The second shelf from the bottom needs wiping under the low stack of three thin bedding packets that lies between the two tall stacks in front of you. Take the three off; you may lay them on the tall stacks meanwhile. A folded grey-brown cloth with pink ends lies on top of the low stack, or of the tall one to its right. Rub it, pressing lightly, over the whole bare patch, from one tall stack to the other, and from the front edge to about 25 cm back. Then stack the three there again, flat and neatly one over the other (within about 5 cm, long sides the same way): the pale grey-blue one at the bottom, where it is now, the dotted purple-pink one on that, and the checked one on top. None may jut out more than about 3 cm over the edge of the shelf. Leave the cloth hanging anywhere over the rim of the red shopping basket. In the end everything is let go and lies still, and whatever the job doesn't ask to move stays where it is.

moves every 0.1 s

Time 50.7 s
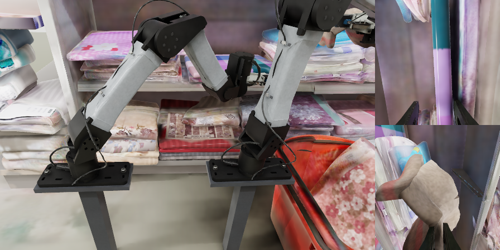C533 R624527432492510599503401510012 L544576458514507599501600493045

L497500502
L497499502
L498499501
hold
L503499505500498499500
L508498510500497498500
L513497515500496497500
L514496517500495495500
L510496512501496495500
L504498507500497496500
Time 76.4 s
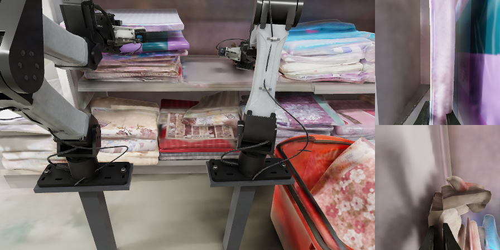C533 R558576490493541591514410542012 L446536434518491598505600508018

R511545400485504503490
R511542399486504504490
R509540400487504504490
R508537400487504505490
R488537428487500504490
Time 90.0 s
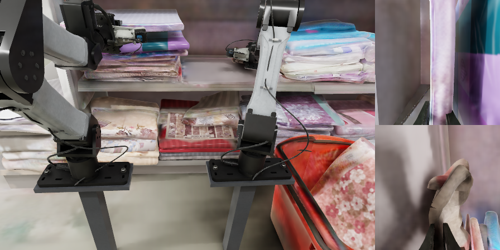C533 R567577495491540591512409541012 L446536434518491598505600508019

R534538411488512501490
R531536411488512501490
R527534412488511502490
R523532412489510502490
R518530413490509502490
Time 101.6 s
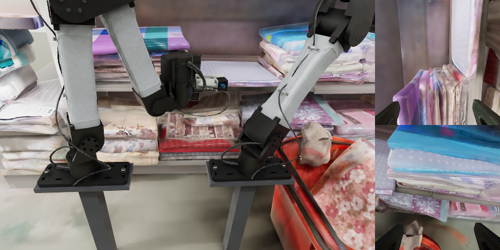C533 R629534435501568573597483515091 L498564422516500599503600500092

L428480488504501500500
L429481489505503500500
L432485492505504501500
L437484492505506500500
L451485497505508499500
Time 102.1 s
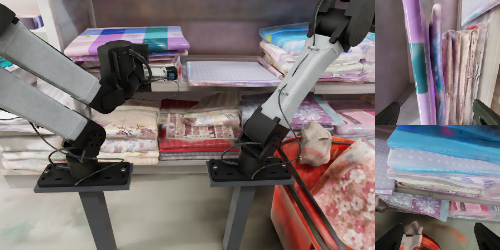C533 R629534435501568573597483515091 L462557420508495600504600505092

L463486501506511499500
L479493510503513500473
L490502515500514501473
L502504522499513501487
L507502528499511500500
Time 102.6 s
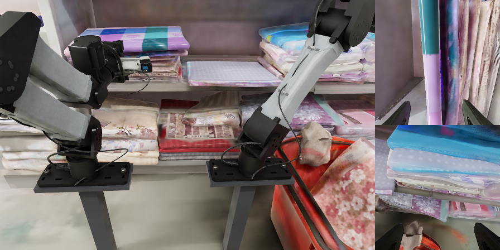C533 R629534435501568573597483515091 L448555426511491599505599509066

L507497533500508500500
L503493536501506500500
L500494536501504500500
L499493536501503500500
L501494524
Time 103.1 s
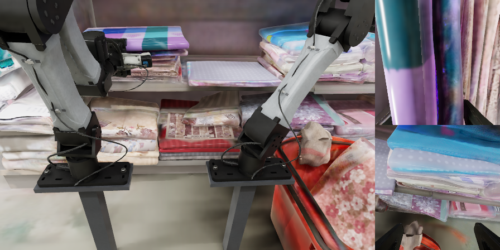C533 R629534435501568573597483515091 L447556440516494599506600506066

L502493514
L503490506503502500500
L502489505504502500500
L502489505504502500500
L502490505503501500500
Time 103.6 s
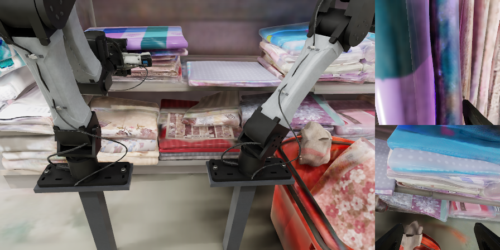C533 R629534435501568573597483515091 L447556442517494598506600506066

L503491504
L502493502
L502496501
L501498501
hold
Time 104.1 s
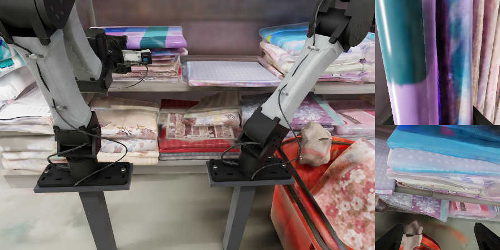C533 R629534435501568573597483515091 L447554442517492598506600507066

hold
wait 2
R500502504506513505500
R500505508512527511500
R491506506515537520500
R485500505517543525500
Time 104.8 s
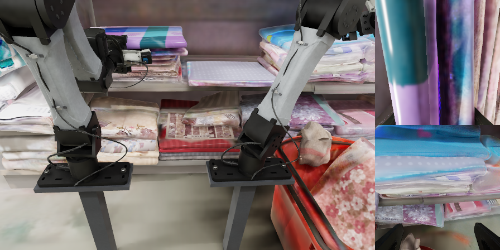C533 R633537438519558579598484488091 L447554443517492598506600507066

R484500508519544526500
R487506509519546528500
R492511507519547529500
R497512506519548527500
R499509508519547524500
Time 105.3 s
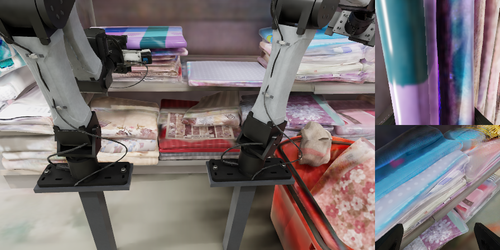C533 R629540446546549574578517440091 L447554443517492598506600508066

R501505509519546521500
R501502514518544518500
R503502518517543516500
R506503525516540514500
R507501530516538512500
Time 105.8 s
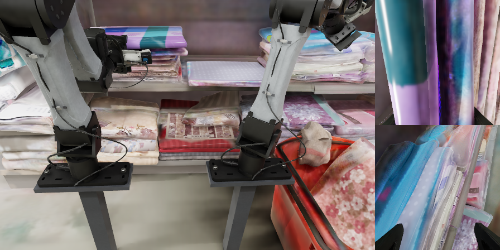C533 R628542458566551556537542417091 L447554443517492598506600508066

R506499532515537510500
R504496533515536508500
R504494520513527504500
R500500500500500500500
R500500500500500500500
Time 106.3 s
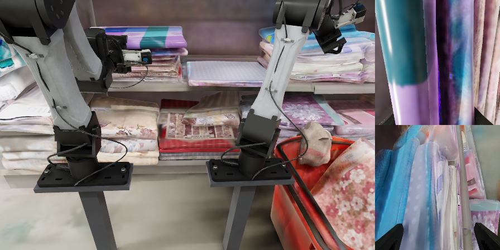C533 R631548465572557540511548413091 L447554443517492598506600508066

R495501498498496500500
R496499498
R497498497
R497498497
R497498496
R495497497501503496500
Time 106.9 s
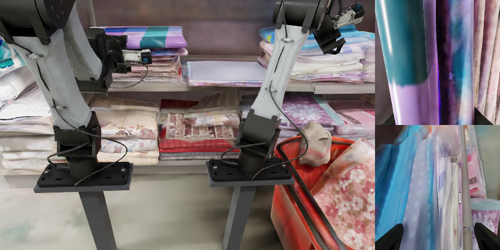C533 R630549465570558541513547413091 L447554443517492598506600508066

R492496497502506493500
R491491498504510490500
R489486499506511489500
R488485499506512489500
R490485497506513490500
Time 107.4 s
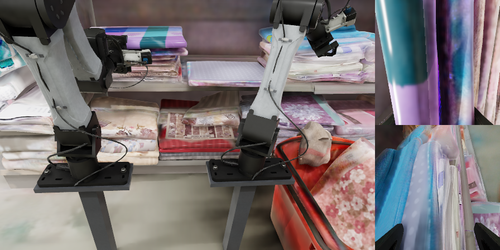C533 R628550466579549537510548413092 L447554443517492598506600508066

R490485496507513490500
R491485496507513490500
R492488498505510493500
R493489500504507495500
R494491504503505496500
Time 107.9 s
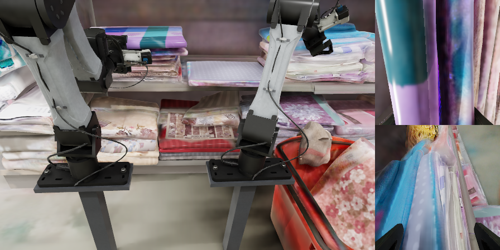C533 R626548467586541530506551414092 L447554443517492598506600508066

R494492507503504497500
R494493510504504497500
R495493512504503497500
R496496513503503498500
R496498514502502499500
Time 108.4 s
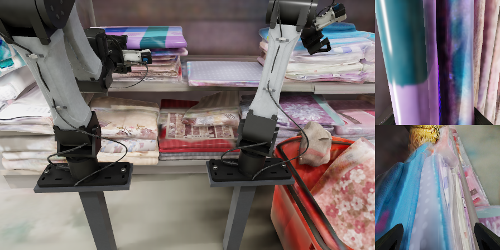C533 R625546469588538529506552415092 L447554443517492598506600508066

R495498514502502499500
R494499514
R495499514
R495500513
R496502511
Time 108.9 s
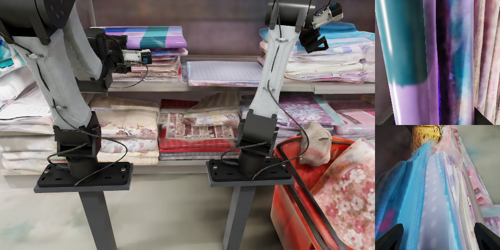C533 R624546472588538529505552415092 L447554443517492598506600508066

R495505510
R496504508
R496505507
R496508508
R496509508
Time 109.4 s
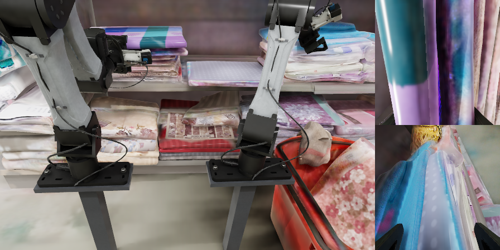C533 R624546473588537529505553415092 L447554443517492598506600508066

R495512508
R495515507
R495516506
R494519506
R494522506
